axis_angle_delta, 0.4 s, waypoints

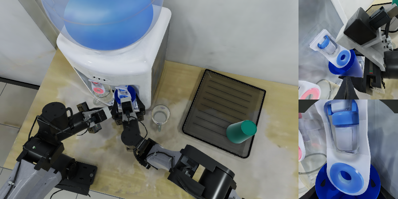R 293 158 111, 91 42 -5, 42 -91 -1, 75. L 229 194 165, 70 -61 -37, -71 -55 -44, 0. Camera 58 14 806, 34 8 -94, 22 -97 0

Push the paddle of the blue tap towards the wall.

right position: 0.0 -0.1 -0.1; rotation: 0.96 -0.10 -0.24 0.2; gripper: 5.3
left position: 0.6 -0.2 0.2; rotation: 0.02 -0.70 0.72 1.1
